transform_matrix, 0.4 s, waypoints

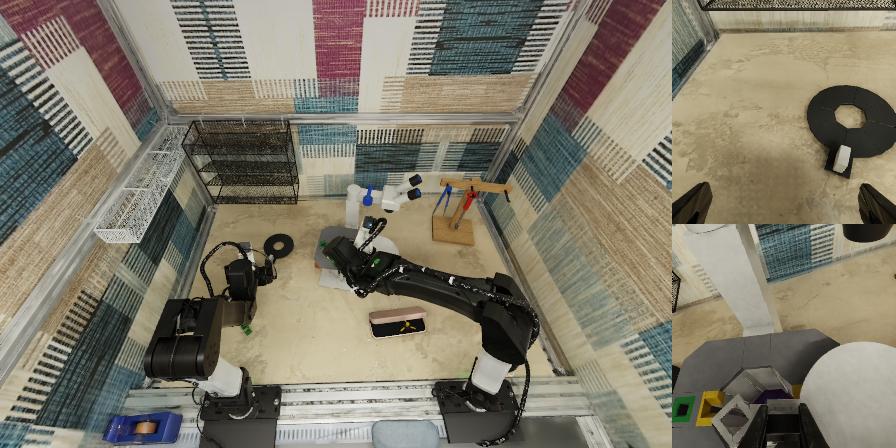R 358 -18 203, 84 -11 -53, -23 -96 -18, 20. L 383 330 82, 87 16 -46, 13 -99 -9, 93. Camera -112 56 884, 63 -1 -77, -3 -100 -1
right matrix: 0.491 -0.231 0.840 0.358 -0.270 -0.957 -0.105 -0.018 0.828 -0.175 -0.532 0.203; gripper: 0.020
left matrix: 0.469 0.134 0.873 0.383 -0.013 -0.987 0.159 0.330 0.883 -0.086 -0.461 0.082; gripper: 0.093

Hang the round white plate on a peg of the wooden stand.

right matrix: 0.190 -0.354 0.916 0.346 -0.491 -0.842 -0.224 -0.087 0.850 -0.407 -0.334 0.253; gripper: 0.008
